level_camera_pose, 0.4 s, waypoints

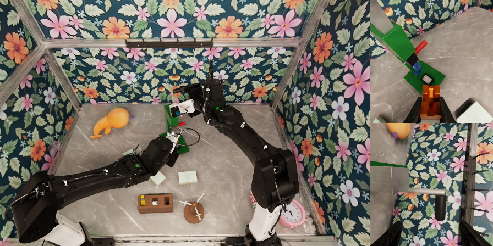R -7 577 617, -59 34 73, -16 -94 31, 73. L -54 687 457, 33 50 80, 85 21 -48, 22. Camera 885, -1 77 64, 100 1 0
R498644404441534573484406531073 L487672364533550580585521452022

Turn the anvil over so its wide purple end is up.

R499639380414505551488401489074 L483659352574548547538528412011
